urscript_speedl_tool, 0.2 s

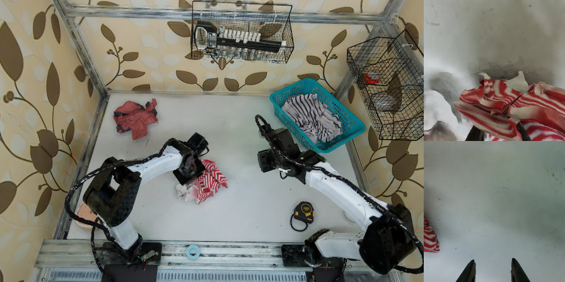R 198 802 463, -19 79 57, 95 -1 33, 33. L -60 906 426, 12 99 12, 81 -16 57, 23. Camera 961, 1 84 55, 100 -1 0

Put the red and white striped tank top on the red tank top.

speedl(in_tool([0.000, 0.000, 0.000, 0.00, 0.00, 0.00]), a=5) # right
rq_move(167) # right
speedl(in_tool([0.002, 0.009, -0.007, -0.04, 0.01, 0.00]), a=5) # left
rq_move(255) # left
